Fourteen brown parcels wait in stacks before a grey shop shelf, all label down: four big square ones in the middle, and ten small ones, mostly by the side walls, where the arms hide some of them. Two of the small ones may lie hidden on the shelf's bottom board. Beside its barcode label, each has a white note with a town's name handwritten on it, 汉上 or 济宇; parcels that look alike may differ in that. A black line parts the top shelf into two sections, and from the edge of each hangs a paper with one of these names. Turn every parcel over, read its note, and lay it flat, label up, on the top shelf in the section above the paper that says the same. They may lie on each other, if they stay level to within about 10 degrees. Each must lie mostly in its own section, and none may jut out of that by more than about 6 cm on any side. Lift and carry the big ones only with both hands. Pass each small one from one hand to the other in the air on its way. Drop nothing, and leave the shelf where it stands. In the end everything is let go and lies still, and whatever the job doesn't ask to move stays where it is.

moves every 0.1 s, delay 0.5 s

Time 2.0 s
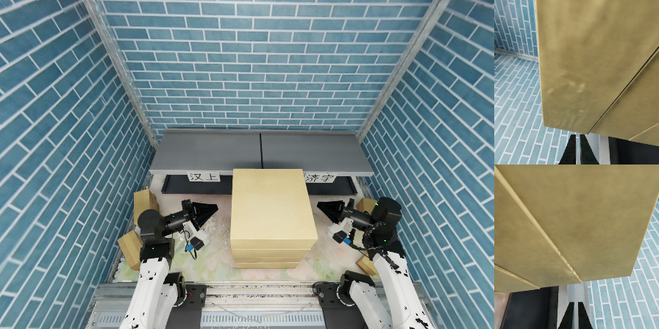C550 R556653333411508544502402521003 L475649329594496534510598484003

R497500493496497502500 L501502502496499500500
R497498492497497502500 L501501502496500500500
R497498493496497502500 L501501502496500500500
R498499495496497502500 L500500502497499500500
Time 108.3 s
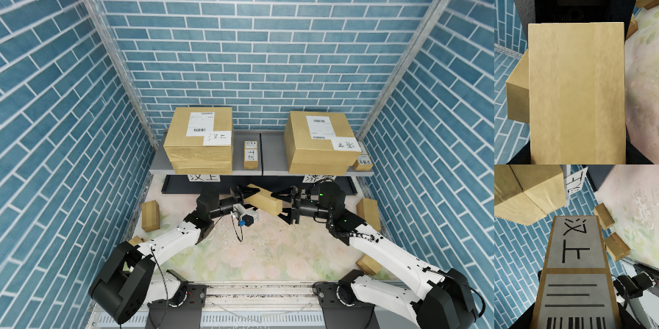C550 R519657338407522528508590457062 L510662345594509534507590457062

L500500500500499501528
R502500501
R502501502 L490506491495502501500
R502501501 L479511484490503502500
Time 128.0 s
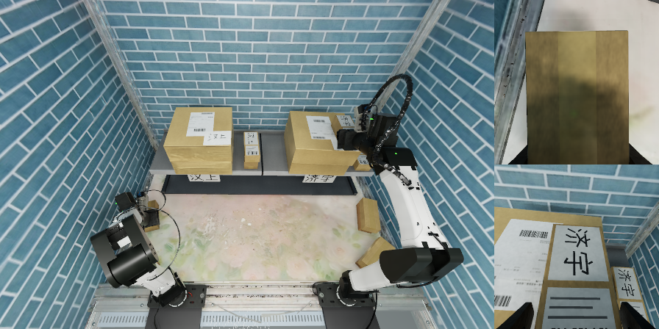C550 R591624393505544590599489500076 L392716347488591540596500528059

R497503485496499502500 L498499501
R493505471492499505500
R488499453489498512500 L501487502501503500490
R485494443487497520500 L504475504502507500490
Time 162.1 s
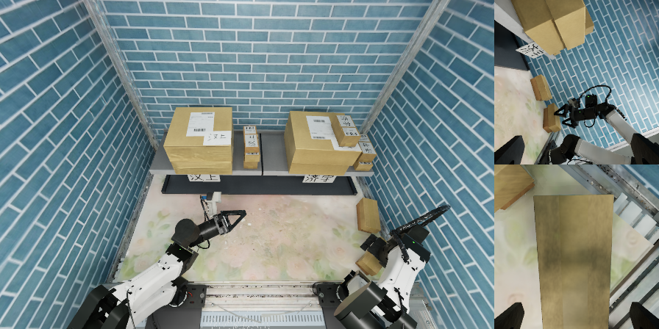C550 R623705305522596518564500423093 L498659328591488539505408461092

R500502499500501500460 L500490501504499499500
R500503499500501500460 L500493501503499499500
R500502499500501500460 L500497500
R500502499500501500460
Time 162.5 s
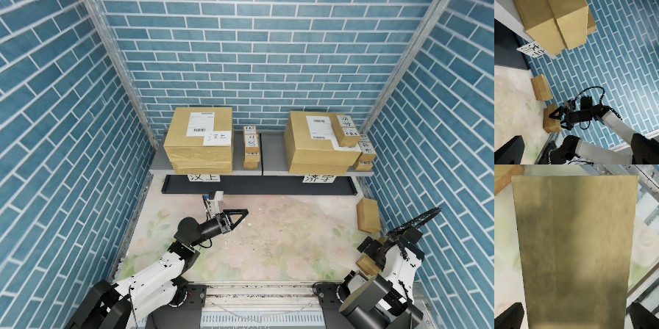C550 R623710305520597517564500423093 L499659328591488540505408461093

R500502499500501500460
R500502499500501500460
R500502499
R500502500
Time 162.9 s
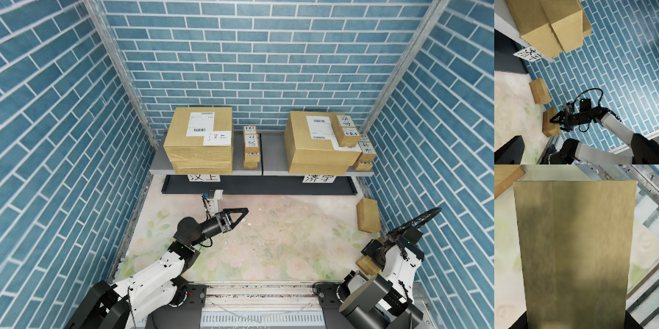C550 R623710305520596517564500423062 L499656329590486541504409458093

R500502500
R500502500
R497491499499497501490
R495480498498494502490
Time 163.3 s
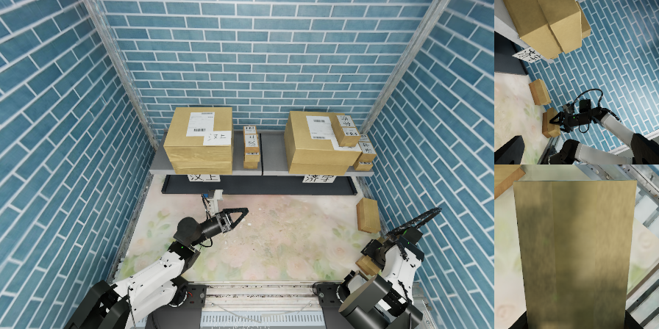C550 R623710305521596517564500423062 L499656329590485541504409458093

R497469502503487494490
R501460508509481485490
R500456516516475476490
R497456520518472472490
R491460524517471472490
R487464528517470472490
R485461534518470471490
R484457537521470470490
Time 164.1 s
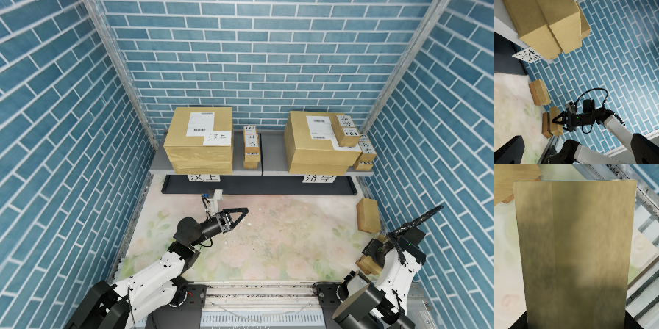C550 R623704306526594524571498429062 L499656329590485541504410458093

R481451539523470468490
R481447539525471468490
R476443540527472468490
R474439539529473468490
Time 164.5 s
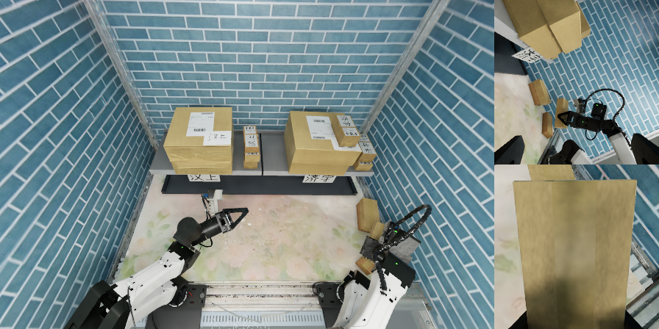C550 R619693312540577549586487450062 L499656329590485541504410458093

R467436537532472468490
R465431535534473469490
R460428530537473469490
R454425527539472470490
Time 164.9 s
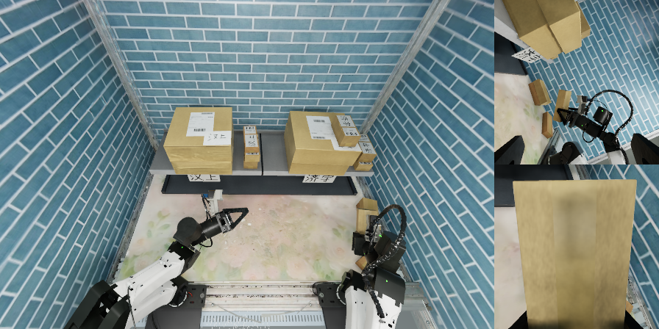C550 R610686323534555576594472479062 L499656329590485541504410458093

R450424521540473470490
R447424517541473470490
R444425511542473471490
R444426506544474472490
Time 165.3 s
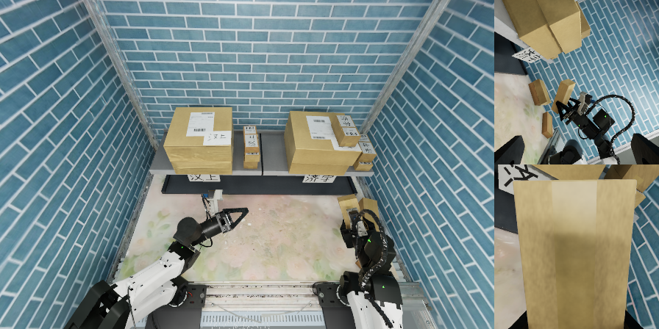C550 R597677335515531594587450503062 L499656329590485541504410458093

R442428499545474473490
R441429495546474474490
R441433491547474475490
R441438489547474476490
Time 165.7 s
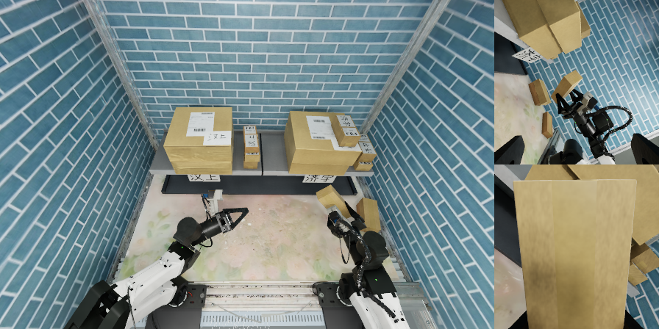C550 R580669343488508599568428514062 L499656329590485541504410458093

R441442487547473477490
R440442486547473478490
R440440488548473481490
R441442489548472483490
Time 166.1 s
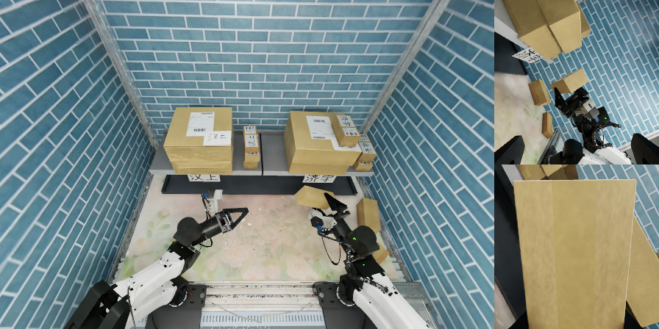C550 R562663346458493591542410512062 L499656329590485541504410458093

R447453492543475485490
R452461494539477487490
R463463497531483493490
R471466501524488497490
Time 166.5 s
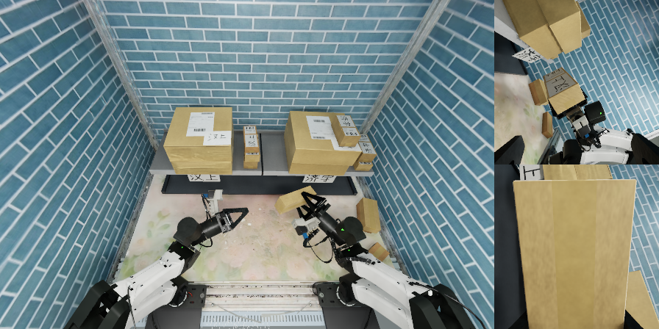C550 R543663346430489571515401500062 L499656329590485541504410458093

R484470500518494500490
R492472499515497501490
R497474499513499502490
R497474500511500503490
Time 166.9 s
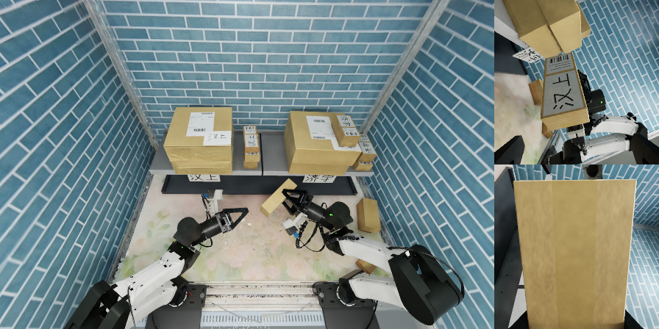C550 R526658346412486545502403475062 L499656329590485541504409458093

R498474501511500503490
R498474501510500503490
R499477501509500503490
R499485500506500502490
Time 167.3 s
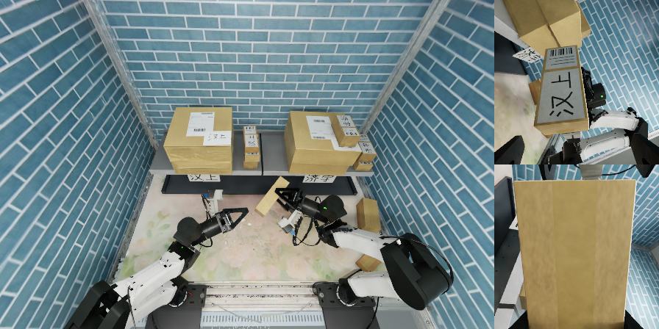C550 R521656346408486537501406467062 L499656329590485541504409458093

R500492499503500501490
R500496499
R500498499
R500498499
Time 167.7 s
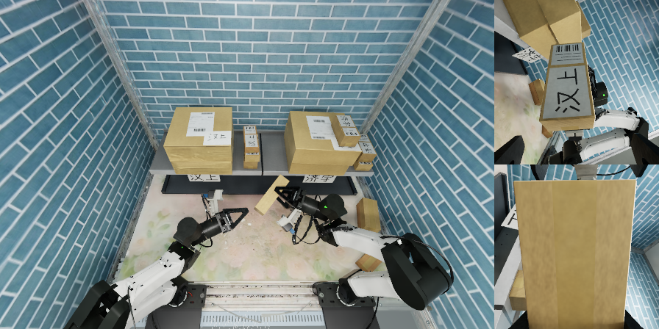C550 R520653347408484536502408462062 L499656329590485541504409458093

R500498499
hold
hold
hold
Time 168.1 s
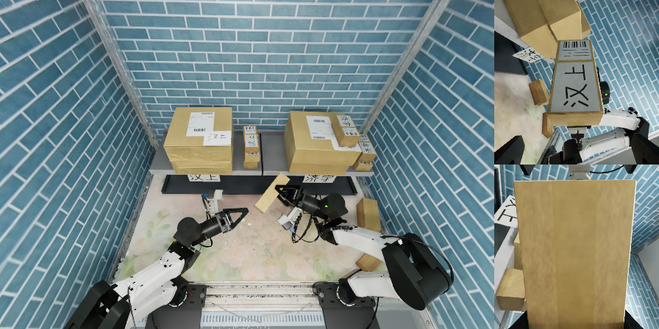C550 R520650347408481535503409458062 L499656329590485541504409458093

hold
hold
hold
hold
L507494508502497499500
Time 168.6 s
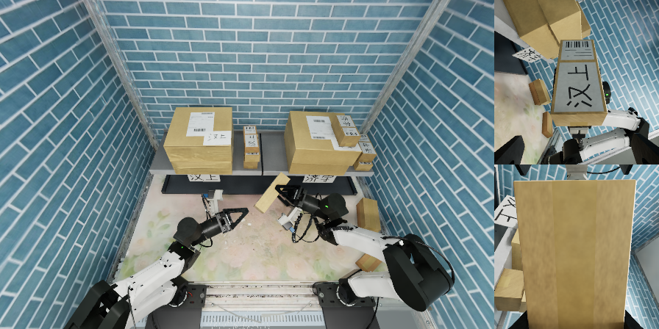C550 R520649346408481535503410457062 L499656329590485541504409458093

L514488515504494497500
L527485521504494497500
L534478525505494497500
L531476521506496497500
L525478517505497497500
L512483512505497498500
L505486509504497498500
L500486507505497498500
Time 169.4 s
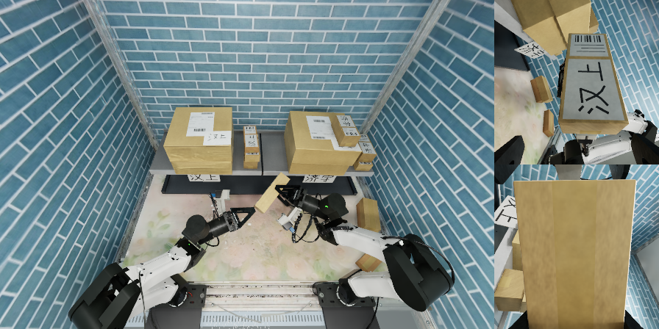C550 R520650346408481535503409458062 L506659331591488540505408461093

L500487506504497498500
L500487506504497498500
L500487506504497498500
L500489505504497498460
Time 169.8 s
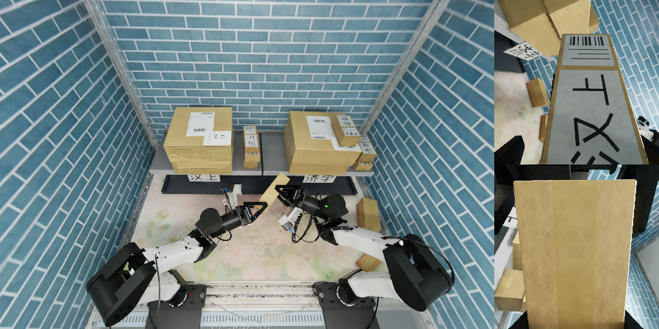C550 R520650346408481535503409458062 L514657334591488540505408461093

L499493503503498499460
L499498501501499500460
L500499501501499500460
L500499501501499500460
L500499501501499500460
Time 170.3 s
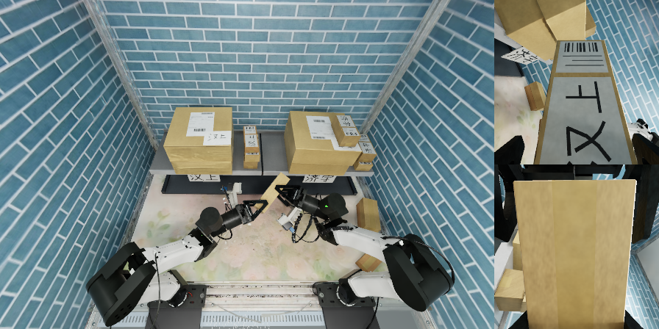C550 R520650347408481535503409458062 L514655335590486541504409459084

hold
hold
hold
hold
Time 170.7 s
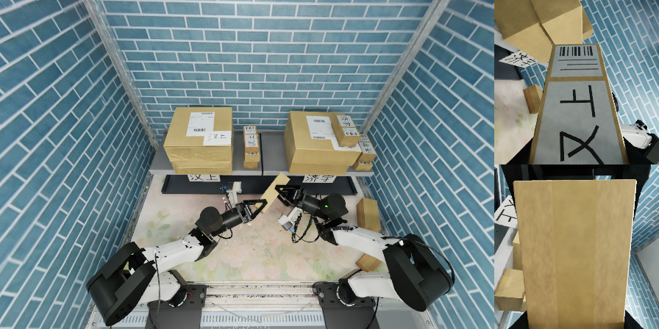C550 R520650347408481535503409458062 L514654335590485541504409458061

R500500500500500500533
R500500500500500500533
R500501500500500500528
L499498499
R510504493498497500500 L500498497499503499490
R519507487496495501500 L500498497499503499490
R535517486486501502500 L491511494496502504490
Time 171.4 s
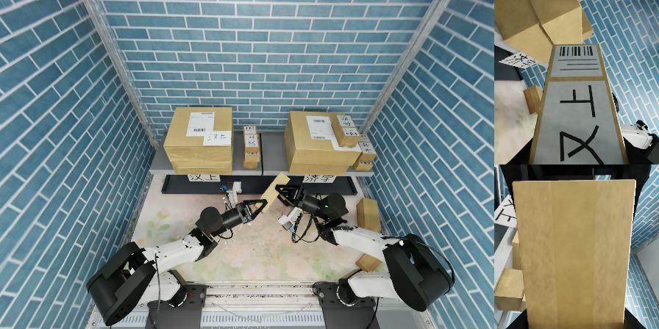C550 R520649347408481535503409458079 L514654336589485542505410457061

R548529489477507503500 L482525490493501508490
R554535490467513507500 L470532485492498514490
R555538493459516511500 L462540480491495519490
R554540495455517514500 L457539479492494521490
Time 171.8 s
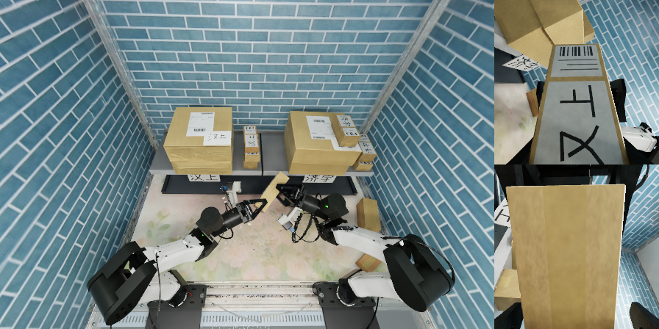C550 R521649346408480535504409458093 L514654336589485543506410457061

R555541499454519516500 L453540480492494522490
R556544502454519518500 L449544485491493524490
R556548504453520520500 L448547486489493525490
R556551504454520522500 L444543489490491524490
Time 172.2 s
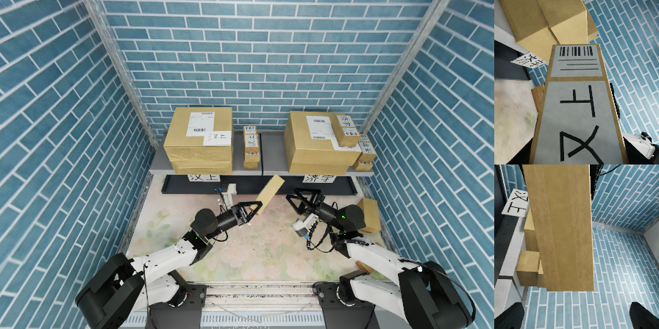C550 R536651342414480547506404472093 L508655334589490545511410458061

R554553502456520524500 L441533490492490523490
R553557500458520527500 L440522493495488521490
R552557497461520528500 L442516493497488520490
R551557494464521530500 L443515495498488520490
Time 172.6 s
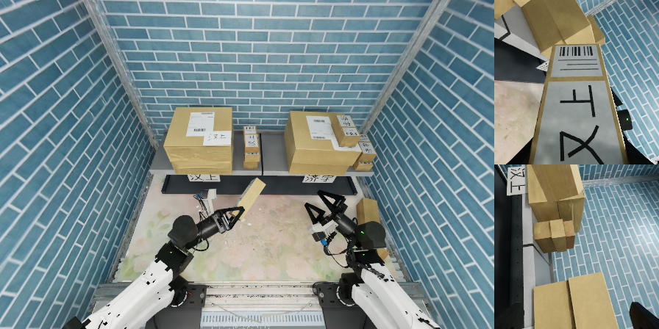C550 R555652339430483569520402496093 L492655329584499555527414457061

R550557493466522531500 L444513497499488519490
R548554490469523531500 L438510501499486520490
R548551487472524530500 L433509505499484520490
R548546484475525530500 L426505509499484521490
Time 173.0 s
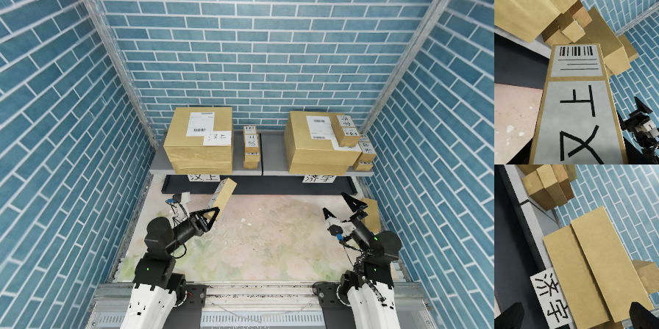C550 R575658339455492589542410513093 L468658331567514573553422466061

R547542482476526530500 L424501512499484522490
R544542480477526532500 L425497519499486521490
R543541478477527532500 L426494525499487521490
R540540477478528533500 L436491541499490522490
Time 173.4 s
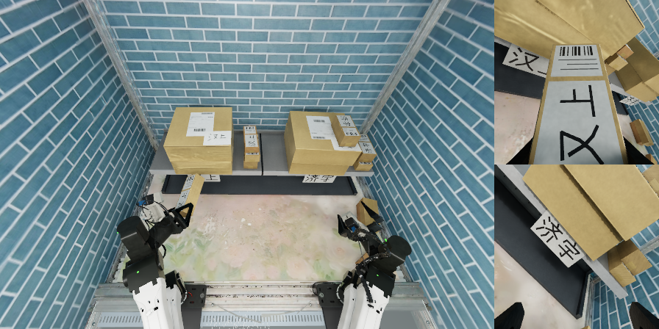C550 R595670338485509598568429517093 L443658335539524589576438483061

R538540476478529534500 L445489553500493522490
R533535480479529533500 L462490564500497522490
R531529483481529532500 L474492570500499522490
R524520495485523526500 L485495572498501522490
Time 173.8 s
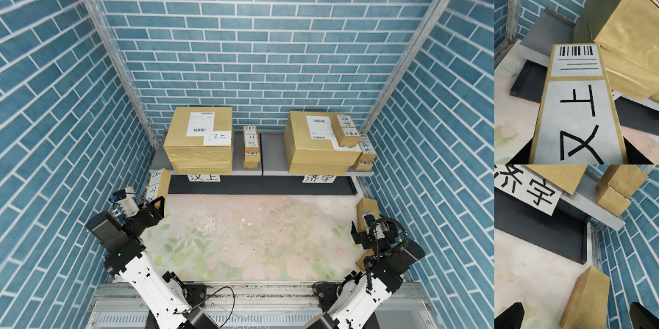C550 R615681332514532594589455502093 L414657342511533594590456504061

R519514505489517521500 L490500572497501522490
R504520512493507515500 L499500566498502522490
R494526514495500512500 L506499560499504522490
R492521509498499507500 L507507536499503515490
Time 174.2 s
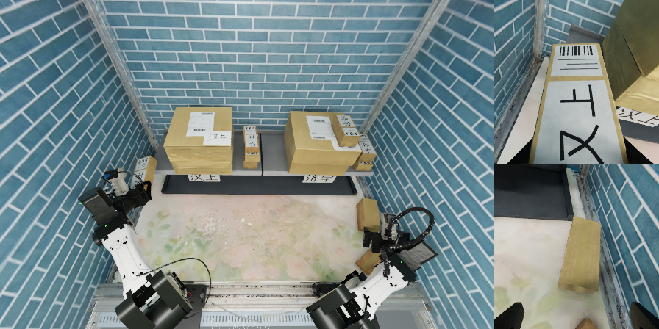C550 R627688327526554580596478484093 L401657359504537593595471508061

R494516504499499505500 L504516516498501508490
R495513499499500504500 L499516501498499503490
R494512498499499504500 L499515498
R493513498499499505500 L500514497
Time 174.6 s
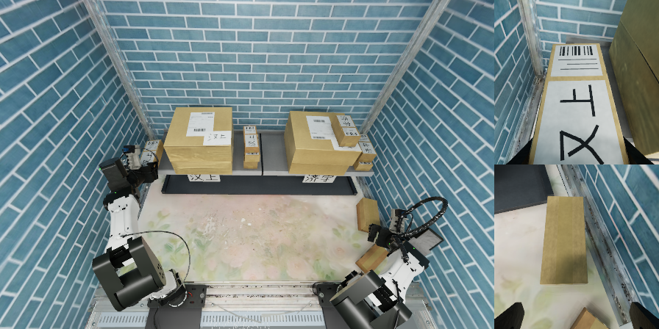C550 R633694330525568569596495471093 L402658385502541591600493501061

R492513498499499505500 L500513498
R493512498499499505500 L501512498
R494507499499498504500 L501512498
R496503501 L501511498
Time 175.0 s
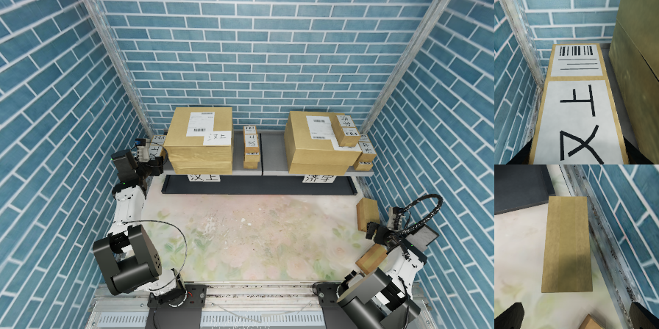C550 R633695331525568569596495471093 L403659390500541591600501499061

R497501501 L501507498
R497500501 L500504499
R498499500
hold
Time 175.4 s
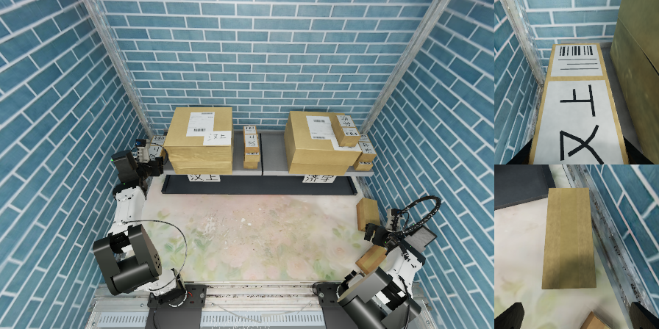C550 R632697330523570568596497471093 L403660389500541591600501500061

hold
hold
hold
hold
